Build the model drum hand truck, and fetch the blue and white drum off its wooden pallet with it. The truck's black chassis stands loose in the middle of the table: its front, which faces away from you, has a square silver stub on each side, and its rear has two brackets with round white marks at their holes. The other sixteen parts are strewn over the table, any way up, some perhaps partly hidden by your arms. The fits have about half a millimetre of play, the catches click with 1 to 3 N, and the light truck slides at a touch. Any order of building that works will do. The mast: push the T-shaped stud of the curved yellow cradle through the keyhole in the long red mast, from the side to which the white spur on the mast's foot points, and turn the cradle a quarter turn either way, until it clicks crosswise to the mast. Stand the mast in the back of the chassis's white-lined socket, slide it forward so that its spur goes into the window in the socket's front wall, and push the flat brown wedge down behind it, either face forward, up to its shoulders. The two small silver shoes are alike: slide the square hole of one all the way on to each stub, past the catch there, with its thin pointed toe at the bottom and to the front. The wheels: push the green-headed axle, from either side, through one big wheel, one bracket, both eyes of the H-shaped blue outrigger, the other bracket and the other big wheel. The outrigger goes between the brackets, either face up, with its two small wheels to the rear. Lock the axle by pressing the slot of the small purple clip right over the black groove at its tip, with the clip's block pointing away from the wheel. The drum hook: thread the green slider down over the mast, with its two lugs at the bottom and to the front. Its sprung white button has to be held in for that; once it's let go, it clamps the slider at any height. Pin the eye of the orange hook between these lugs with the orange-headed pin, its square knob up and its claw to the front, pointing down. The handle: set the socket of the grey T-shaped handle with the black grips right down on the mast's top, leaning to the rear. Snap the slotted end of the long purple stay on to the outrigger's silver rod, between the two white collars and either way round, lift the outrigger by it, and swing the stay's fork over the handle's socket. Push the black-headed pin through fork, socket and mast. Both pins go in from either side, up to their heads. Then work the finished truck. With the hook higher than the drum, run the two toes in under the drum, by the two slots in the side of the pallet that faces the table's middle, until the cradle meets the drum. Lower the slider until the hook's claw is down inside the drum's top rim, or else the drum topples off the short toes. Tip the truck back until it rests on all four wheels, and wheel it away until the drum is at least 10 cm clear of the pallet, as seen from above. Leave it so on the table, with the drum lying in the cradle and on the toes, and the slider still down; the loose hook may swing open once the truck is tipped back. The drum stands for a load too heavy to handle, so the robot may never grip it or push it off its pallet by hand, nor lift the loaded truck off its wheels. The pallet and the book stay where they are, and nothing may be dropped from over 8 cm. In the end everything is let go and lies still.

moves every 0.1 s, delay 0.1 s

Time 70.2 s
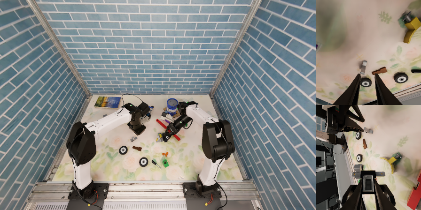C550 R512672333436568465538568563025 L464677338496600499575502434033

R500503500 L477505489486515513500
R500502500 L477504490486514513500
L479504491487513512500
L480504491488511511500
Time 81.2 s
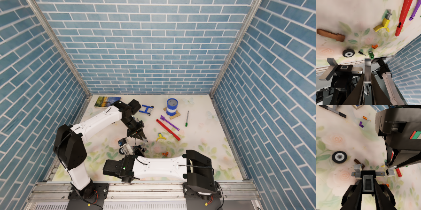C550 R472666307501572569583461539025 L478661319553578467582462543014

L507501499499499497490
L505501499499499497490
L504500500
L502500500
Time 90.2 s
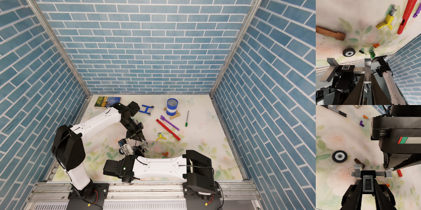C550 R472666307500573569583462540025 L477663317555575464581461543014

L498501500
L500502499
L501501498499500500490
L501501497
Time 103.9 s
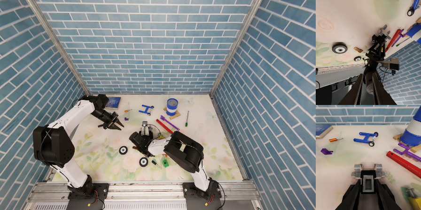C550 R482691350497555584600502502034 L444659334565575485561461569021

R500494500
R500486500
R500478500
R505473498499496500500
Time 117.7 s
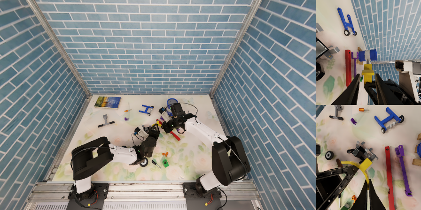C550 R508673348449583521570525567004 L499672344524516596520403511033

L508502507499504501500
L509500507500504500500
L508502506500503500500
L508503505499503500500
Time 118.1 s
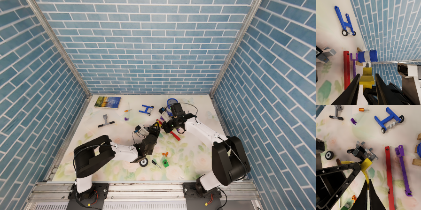C550 R508673348449583521570525567004 L499673347525516596521403511033

L507501505499503500500
L507499504500503499500
L506500502499503500500
L505502500499503500500
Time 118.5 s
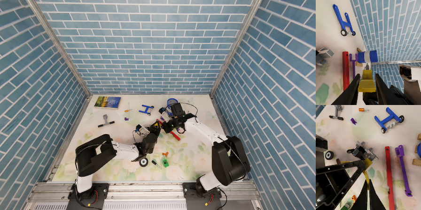C550 R508673348449583521570525567004 L500673348525515596521403510033

L505501499499503500500
L505501499
L505501499
L504501499
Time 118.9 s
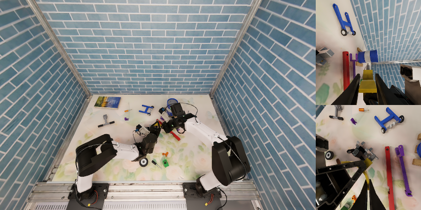C550 R508673348449583521570525567004 L500673348526516595520403510033

L503501500
L502501500
hold
hold
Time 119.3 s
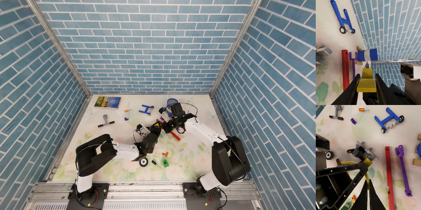C550 R508673348449583521570525567004 L501673348528516595521403511033

L499501500500500500466
L499500500500500500466
L499500500500500500481
L499500500500500500481
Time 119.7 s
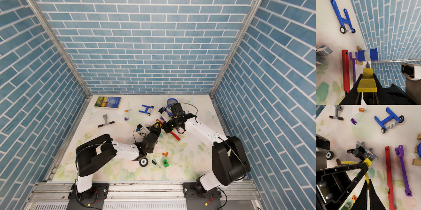C550 R508673348449583521570525567004 L501673348528516595521403511020

L499500500500500500481
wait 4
R499500499500500500514
hold
R498500499500500500506
hold
hold
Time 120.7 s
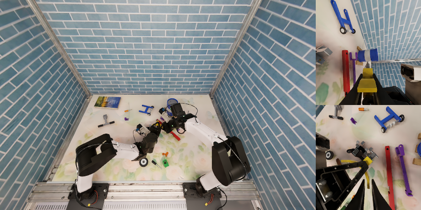C550 R508673348449584521570526567013 L501673348528516595521403511020

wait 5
L501498499
hold
hold
R502498499
R505496498
R510493494 L500499499
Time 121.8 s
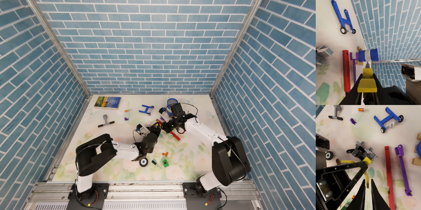C550 R509672348449583523570525567013 L501673348527517595521403511020

R514493489499499499500 L499499499
R518498490496499495505 L497499495
R519504493493499491505 L496498491
R514514501490498485508 L492496486
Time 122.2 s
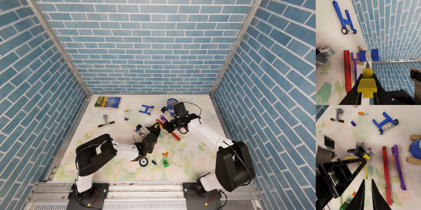C550 R513669346452585522572523566018 L499676347527519594524404512020

R510519511489498480506 L490491483502499497490
R509528516487497476508 L486486481502499496490
R512535514485497474505 L484485482503498495490
R512535508485496474508 L484485483503497495490
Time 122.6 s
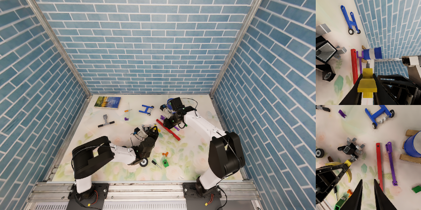C550 R514673354467593516575515564027 L496676341529520594526404513020

R513532504486495476506 L486487485503497494490
R513527500487495479500 L489488488502497495490
R512523498488495482500 L489488491502497495490
R510520496490496484500 L491488493502497495490
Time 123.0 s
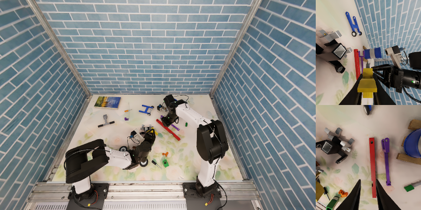C550 R516680358485599507575507565032 L492676336528519594525404512020

R509519495490496486500 L492489494502498495490
R508518494491496487500 L493490494502498495490
R507517495491496489500 L493490495502498495490
R507517495491496489506 L494490495502498495490
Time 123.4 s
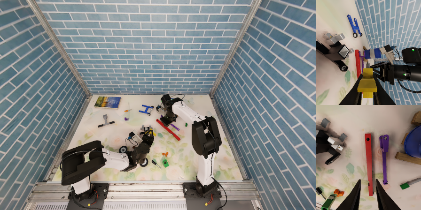C550 R517683359496600503575501566034 L490676334528519594525404512020

R506517495491496489506 L494490495502498495490
R506515494492496491500 L495490496502498495490
R505513492493496493500 L497490498502498495490
R505511491493497495500 L498490499502498495490
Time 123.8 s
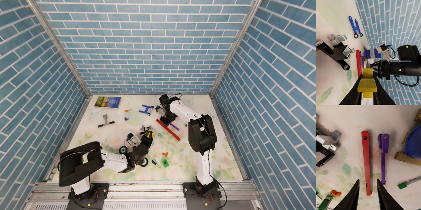C550 R518684360501600500574499567038 L489676333528519594525404512020

R503510492494497496500 L499490500502498496490
R502509493494497496500 L499491500501498496490
R502509493494498497500 L499491500501498496490
R502509494495498497500 L499492500501498497490
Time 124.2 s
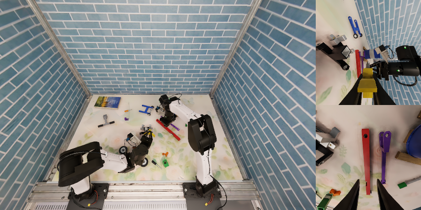C550 R518685360502600499573499568038 L489674333528518594523403511020

R502506494496499498500 L499495500
R501502497 L500498500
hold
hold
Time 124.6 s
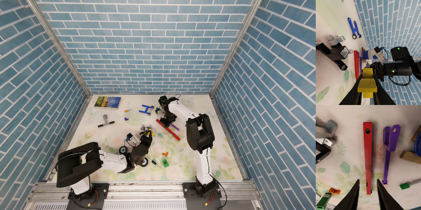C550 R518687358504600495572500569038 L488673333527517595521403511020

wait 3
R500505500
R500509500
R501516499
R503522498500501500500
R503524497
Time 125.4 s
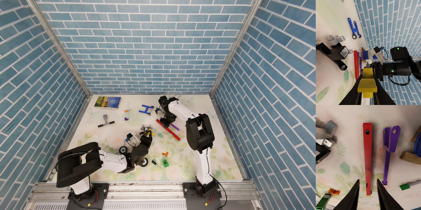C550 R519689358504600495572500569038 L488673333527516595521403511019

R503518499
R501514502
R501512502
R502514500
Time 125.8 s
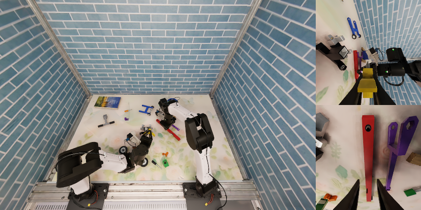C550 R518693358504600496572500569038 L489673333527516595521403511019

R503516498
R503513498
R503512499
R503512499
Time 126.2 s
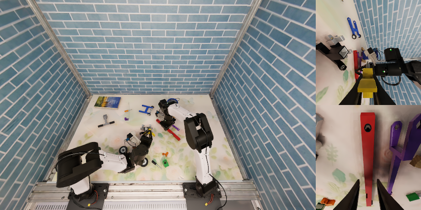C550 R518695358504600496572500569038 L489673333527516595521403511019

R503510498
R504509497
R503507498
R503506498
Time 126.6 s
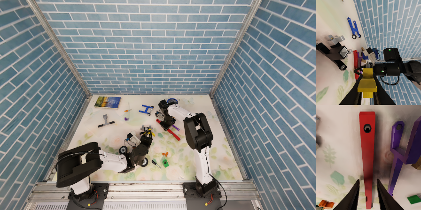C550 R518697359504600496572500569038 L488673333527516595521403511019

R504506497
R504506497
R503505498
R502502500
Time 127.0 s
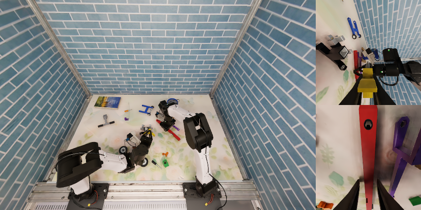C550 R519698358504600495572500569038 L488673333527516595521403511019

hold
hold
hold
R500500499500500500462
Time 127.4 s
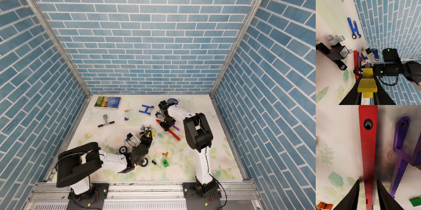C550 R519698358504600496572500569038 L488673333527516595521403511019

R500500499500500500462
R500500499500500500485
R500500499500500500486
R500500499500500500485
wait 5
R501496500 L499500501
R501492499 L499500501
R500485497501498500490 L498500500500502501490
R499478496502495500490 L498500500500504502490
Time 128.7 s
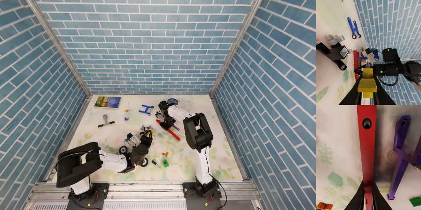C550 R519698358504600496572500569016 L489673333527517595521403511020

R501475492505490499490 L497500497499509504490
R503473489508485499490 L495501494498514506490
R503473488511480500490 L492502493497518508490
R501475491514477500490 L493503492496521510490
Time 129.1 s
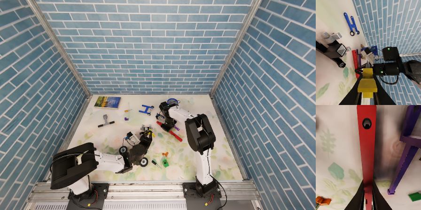C550 R522695351507600498563497578016 L487671331539519590526404509020

R500478494515475501490 L496506489496524511490
R499480496516475501490 L498509487495525512490
R498481497516474501490 L498512486495526513490
R498480498517474501490 L498513484494527513490
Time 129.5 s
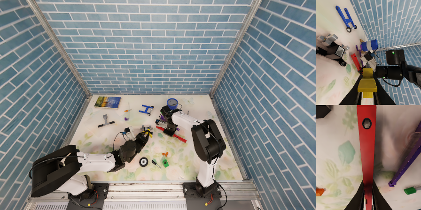C550 R523694346508599507546491588016 L485669330554524581534406505020

R497480498517474501490 L498513483494527513490
R497480498517474501490 L498513482494527513490
R497480498517474501490 L498514481494528513490
R497480498517474501490 L498514481494528512490
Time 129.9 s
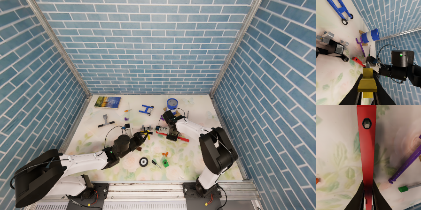C550 R525692340505598518524481595016 L482669327568533565544410500020

R496480498517473501490 L499510481494528511490
R495480498517473501490 L501505481495528510490
R492480497517473501490 L500501482495528510490
R489481495517474501490 L499501481495528509490
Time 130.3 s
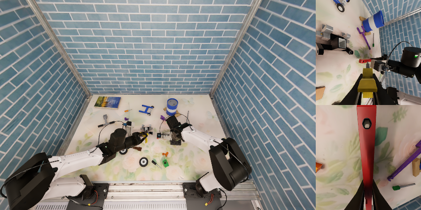C550 R526690334500595531497469595016 L480669324578545543553416492020

R478480492517474501490 L497503481495528509490
R469480490518475501490 L496504479495528509490
R460479489518476502490 L496505479495528509490
R457480488518478502490 L496506480494527509490
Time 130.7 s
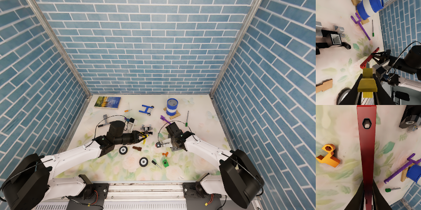C550 R518688326491591540472459587016 L478667322582552522556420480020

R465481495516485503490 L496510482494521508490
R465480495516486503490 L494511482493520508490
R464479493516487504490 L492510482493521508490
R467479495514488504490 L493508487494517506490
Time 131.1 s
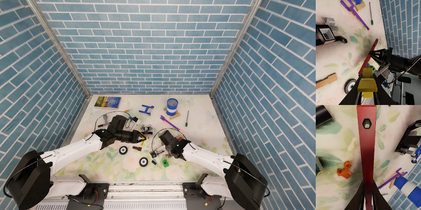C550 R508687320484587547456452576016 L477667320580560505558424471020

R464479492514487505490 L493506486494518506490
R462479492515487504490 L492507482493520507490
R467480494514489504490 L494506486493517506490
R463480491514487505490 L492505485493517506490
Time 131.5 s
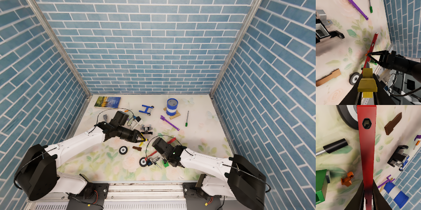C550 R499685314477583551446446564016 L476666319576564492558427464020

R462480490515487505490 L490506483492518507490
R467482493513489504490 L491506485492516506490
R463483489513487504490 L492505484492517506490
R464482491513488504490 L491506482491517506490
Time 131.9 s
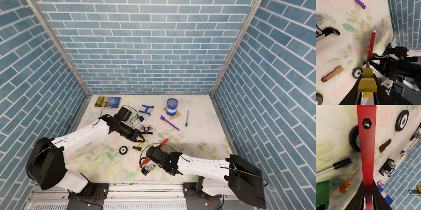C550 R491684308470579554437441551016 L475666318570569479556430456020

R464481492513489505490 L492504483491516506490
R465480492512489506490 L492504484491514505490
R468478496511492507490 L492504483491512505490
R470478498510493507490 L492505485492510504490
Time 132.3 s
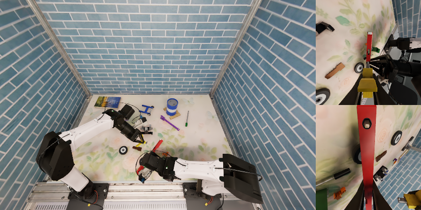C550 R484684302464574556430438536016 L474665317562571468552432449020

R472478498508494507490 L493505487492509504490
R473478500507495507490 L494505489493507504490
R475477501507496507490 L495505490493506504490
R474476501506497508490 L495505491493505504490
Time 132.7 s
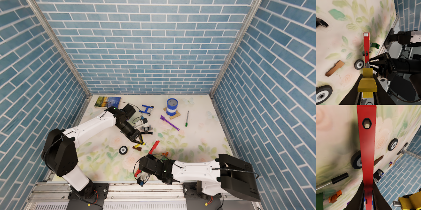C550 R481684300461573557428438530016 L473665316559572462549431447020

R474476500506497508490 L494506491493504505490
R474476500506496508490 L495506492494504505490
R475477500506497508490 L495506492494504505490
R478477502505498508490 L496506492494503504490
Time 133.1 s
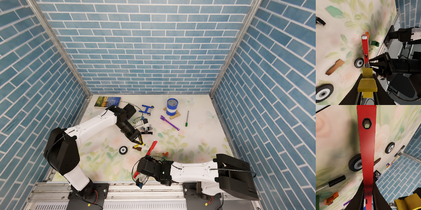C550 R479684299459572557427437527016 L472665315557572460549432445020

R480477503504499508490 L496507493494502504490
R481477504504499508490 L496507493494501504490
R482478504504500508490 L496507493494501503490
R482478504504500508490 L497506494495500503490
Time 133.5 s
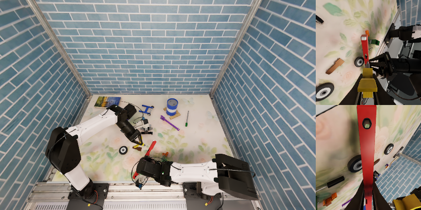C550 R478683299459571557426437525016 L472666314554572457549431446020

R482478504503500508490 L498503496497500502490
R484481504503500508490 L499501497
R490488502502500505490
R497495501
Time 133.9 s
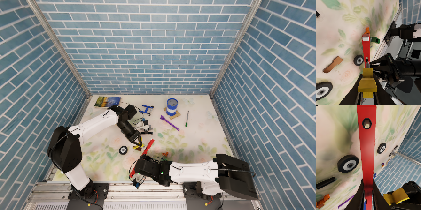C550 R474678299454567559431432523016 L471666314553572456550431447020

R500498500
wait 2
L500503499499501500490
L500504497498502501490
L500506495497503501490
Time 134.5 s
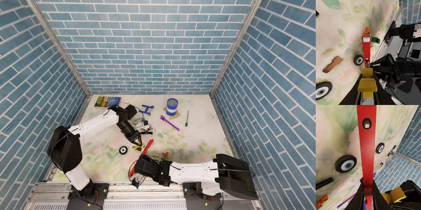C550 R474678299454566559431432523016 L471667314553572455550431448020

L500506494498504501490
L500503496499503501490
L500501497
hold
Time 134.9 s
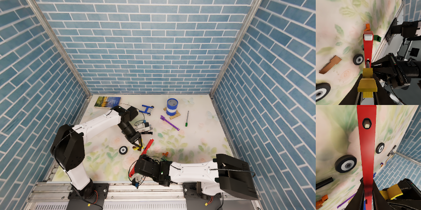C550 R474678299454566559431432523016 L472668312551572452550430449020

hold
hold
hold
hold
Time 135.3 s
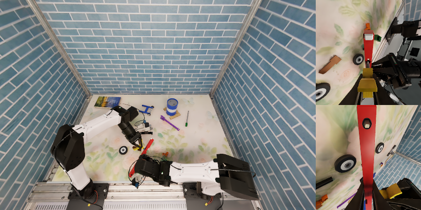C550 R474678299454566559431431523016 L472668312550572452550430448020

hold
hold
hold
L500499501501499499490
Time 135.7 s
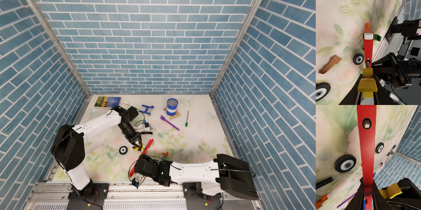C550 R474678299454566559431431523016 L472668312550572452550430448020

L499497502502498499490
L500497502502498499490
L500497502502498498490
L500497501502498498490
L501498500
L501497500
L501496501502498498490
L501495501502498498490
